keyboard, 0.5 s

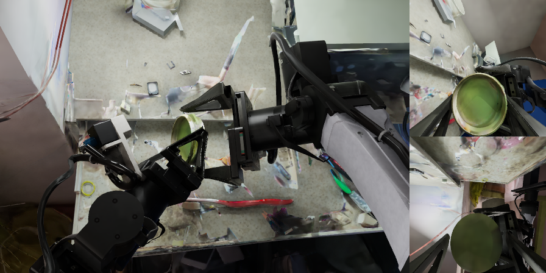R 32 559 200, -92 38 -6, 9 6 -99, 91. L 25 564 195, 52 20 83, 41 -91 -4, 75. Camera 718, 8 93 35, 100 -9 0

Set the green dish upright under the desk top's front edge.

R> d18 r7 s1 L> d1 x3
